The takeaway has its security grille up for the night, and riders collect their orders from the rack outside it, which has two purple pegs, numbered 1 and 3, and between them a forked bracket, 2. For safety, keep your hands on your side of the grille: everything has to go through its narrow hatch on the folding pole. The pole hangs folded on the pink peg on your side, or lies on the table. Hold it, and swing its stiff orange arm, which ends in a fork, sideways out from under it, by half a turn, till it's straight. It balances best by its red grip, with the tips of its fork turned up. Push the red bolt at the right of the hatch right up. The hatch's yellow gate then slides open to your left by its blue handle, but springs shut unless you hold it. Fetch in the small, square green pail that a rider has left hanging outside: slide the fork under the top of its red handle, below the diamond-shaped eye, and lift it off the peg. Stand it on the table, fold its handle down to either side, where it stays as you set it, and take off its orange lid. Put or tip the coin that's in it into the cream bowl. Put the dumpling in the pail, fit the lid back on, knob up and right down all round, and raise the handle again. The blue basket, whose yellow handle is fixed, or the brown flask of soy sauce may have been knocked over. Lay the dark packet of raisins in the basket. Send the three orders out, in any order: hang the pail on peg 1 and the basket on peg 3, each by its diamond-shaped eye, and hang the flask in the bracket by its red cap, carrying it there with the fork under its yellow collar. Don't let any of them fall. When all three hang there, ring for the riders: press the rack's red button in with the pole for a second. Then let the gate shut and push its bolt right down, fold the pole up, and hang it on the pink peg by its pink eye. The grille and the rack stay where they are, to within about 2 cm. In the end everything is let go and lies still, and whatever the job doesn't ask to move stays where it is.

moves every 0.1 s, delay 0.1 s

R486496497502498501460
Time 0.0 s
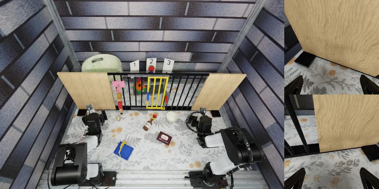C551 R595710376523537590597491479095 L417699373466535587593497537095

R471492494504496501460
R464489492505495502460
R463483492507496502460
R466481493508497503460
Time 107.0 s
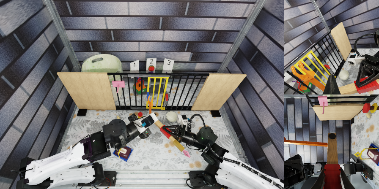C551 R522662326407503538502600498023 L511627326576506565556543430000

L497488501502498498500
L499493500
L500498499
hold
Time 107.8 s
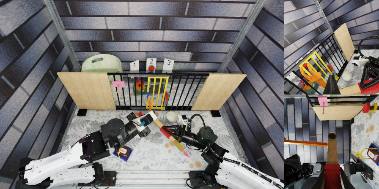C551 R522662326407503538502600498023 L510624326574504567559544432000

hold
L509497506500502498500
L517495511500503497500
L523495516500503497500
L523496519500503497500
L523501520499502498500
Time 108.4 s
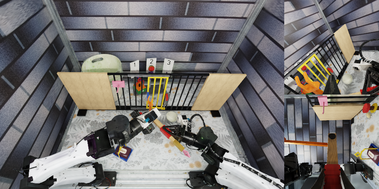C551 R522662326407503538502600498023 L515624330575504566558544432000

L520500520499501498500
L513496513499501497500
L506495507499501497500
L498495505497503494500
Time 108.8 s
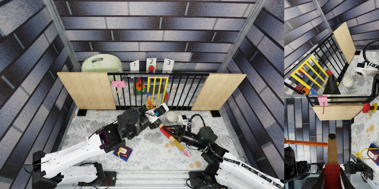C551 R522662326407503538502600498023 L521626336575506566558544431000

L493495508494504491500
L489496512492504490500
L488498511491504490500
L487498510489505489500
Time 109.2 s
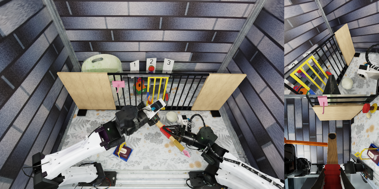C551 R522662326408503538503600498023 L519625339576505564558538428000

L484498513488504488500
R499500498 L478500520485502485500
R499500497 L473502524483501483500
R499499497 L470507528484499484500
